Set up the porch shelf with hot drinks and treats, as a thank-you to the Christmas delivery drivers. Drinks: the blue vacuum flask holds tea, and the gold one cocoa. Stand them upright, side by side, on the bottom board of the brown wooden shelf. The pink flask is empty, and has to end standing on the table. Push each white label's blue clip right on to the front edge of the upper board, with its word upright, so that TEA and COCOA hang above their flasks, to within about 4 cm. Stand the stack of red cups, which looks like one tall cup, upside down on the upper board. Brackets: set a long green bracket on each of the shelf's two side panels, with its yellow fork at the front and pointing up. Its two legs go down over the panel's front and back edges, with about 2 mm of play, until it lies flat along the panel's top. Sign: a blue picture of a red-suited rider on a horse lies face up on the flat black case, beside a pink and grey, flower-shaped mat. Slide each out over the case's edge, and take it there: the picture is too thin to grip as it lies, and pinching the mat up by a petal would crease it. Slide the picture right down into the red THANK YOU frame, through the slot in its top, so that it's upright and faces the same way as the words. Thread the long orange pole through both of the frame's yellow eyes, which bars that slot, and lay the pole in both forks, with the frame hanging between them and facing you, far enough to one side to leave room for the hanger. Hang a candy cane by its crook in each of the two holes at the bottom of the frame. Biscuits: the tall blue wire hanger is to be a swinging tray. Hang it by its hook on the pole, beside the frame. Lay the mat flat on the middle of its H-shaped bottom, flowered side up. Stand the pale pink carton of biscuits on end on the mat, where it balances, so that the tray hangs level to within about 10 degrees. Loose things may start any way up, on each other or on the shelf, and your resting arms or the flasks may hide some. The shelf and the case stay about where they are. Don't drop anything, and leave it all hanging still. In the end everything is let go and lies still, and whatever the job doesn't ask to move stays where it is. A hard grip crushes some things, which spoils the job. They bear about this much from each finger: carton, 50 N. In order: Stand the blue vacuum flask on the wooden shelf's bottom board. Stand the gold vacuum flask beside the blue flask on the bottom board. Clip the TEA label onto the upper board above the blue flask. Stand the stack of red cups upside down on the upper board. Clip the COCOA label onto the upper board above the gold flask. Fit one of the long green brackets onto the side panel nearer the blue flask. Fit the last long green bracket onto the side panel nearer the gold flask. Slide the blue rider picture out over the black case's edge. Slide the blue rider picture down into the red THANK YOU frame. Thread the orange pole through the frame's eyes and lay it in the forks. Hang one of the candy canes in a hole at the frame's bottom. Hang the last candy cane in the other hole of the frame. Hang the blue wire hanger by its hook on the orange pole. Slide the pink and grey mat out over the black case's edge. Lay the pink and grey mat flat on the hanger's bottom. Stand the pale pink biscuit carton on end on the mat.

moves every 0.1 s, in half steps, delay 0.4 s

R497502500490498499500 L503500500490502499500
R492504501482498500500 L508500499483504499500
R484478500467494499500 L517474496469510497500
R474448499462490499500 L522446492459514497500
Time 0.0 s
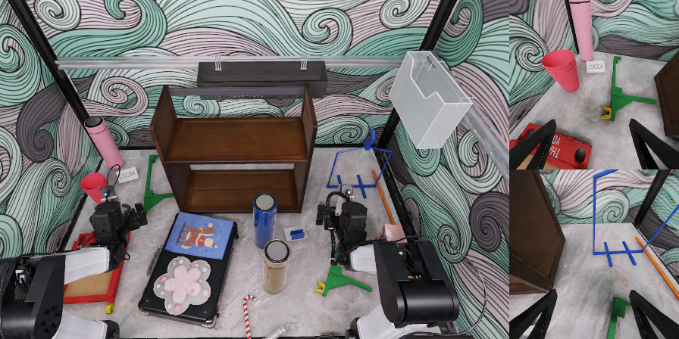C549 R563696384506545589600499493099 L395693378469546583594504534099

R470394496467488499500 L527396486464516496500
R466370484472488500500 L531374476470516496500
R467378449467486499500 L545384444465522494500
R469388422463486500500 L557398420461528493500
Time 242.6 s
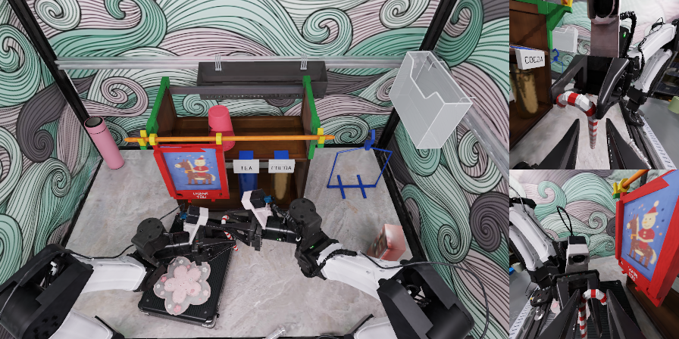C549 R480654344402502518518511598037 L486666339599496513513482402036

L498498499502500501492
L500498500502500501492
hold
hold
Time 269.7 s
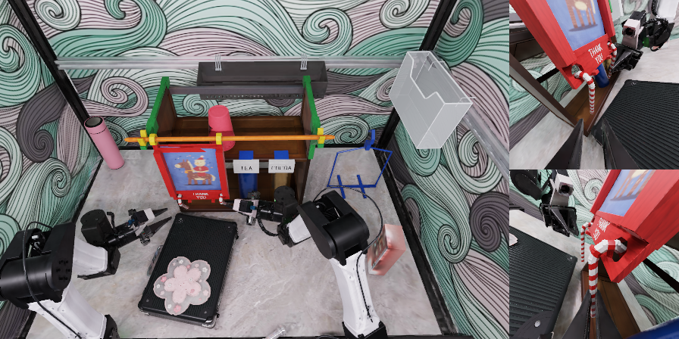C549 R476688379403504523518448583008 L434686369581510558550541423026

hold
hold
hold
hold
hold
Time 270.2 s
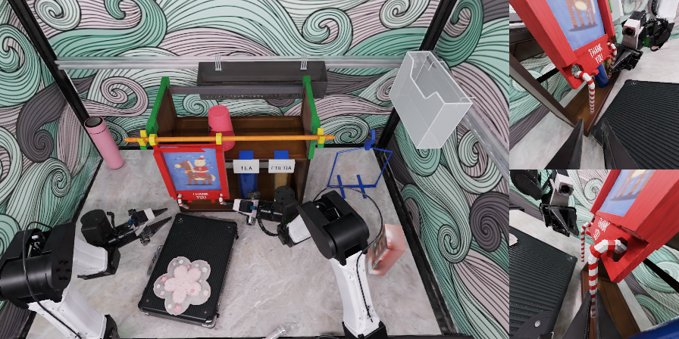C549 R476688379403504523518448583008 L434686369581510558550541423026

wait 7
R500502500497500500493
R500504497494500500493
R500510497489500501493
R500514494485500503493
R500514494482500503493
R500510494485502503493
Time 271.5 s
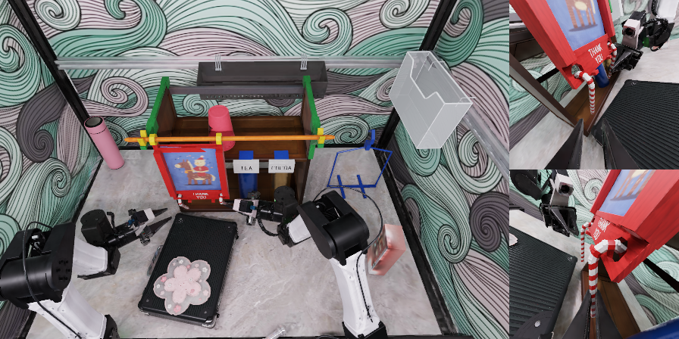C549 R476688379403504523518448584008 L434686369581510558550541423026

R500504494492500504493
R500502494
R500502494
R500502494
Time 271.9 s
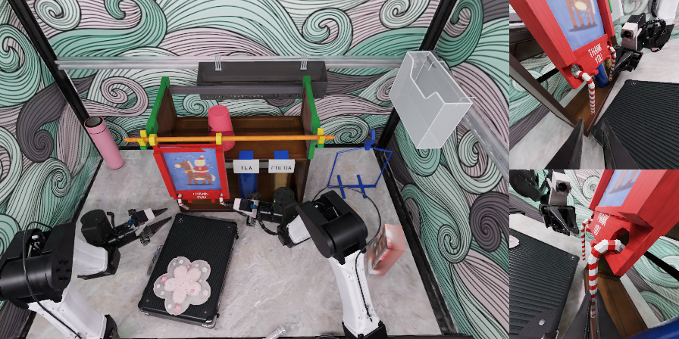C549 R476690379403505523518454587008 L434686369581510558550541423026

R500500494500500500518
R500500494500500500518
R500502494500500500514
R501502496
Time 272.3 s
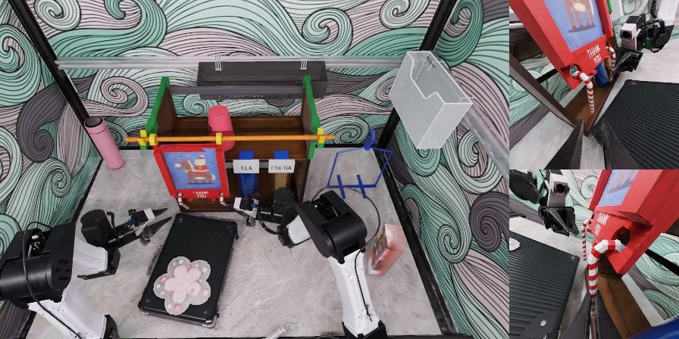C549 R476690379403504523519457588008 L434686369581510558550541423026

hold
hold
hold
hold
